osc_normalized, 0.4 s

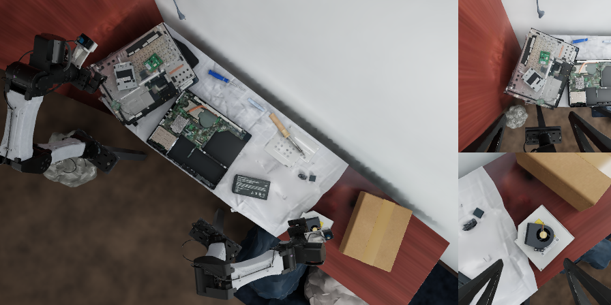R 251 -557 101, 42 -28 -86, -57 -82 -1, 95. L 271 356 303, 44 0 -90, 0 -100 0, 95. Camera 282 -170 1265, 3 2 -100, 59 -81 0

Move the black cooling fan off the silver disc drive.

[0.028, -0.061, -0.169, -0.005, 0.001, -0.041, -1.00, 0.000, 0.000, 0.000, 0.000, 0.000, 0.000, -1.00]
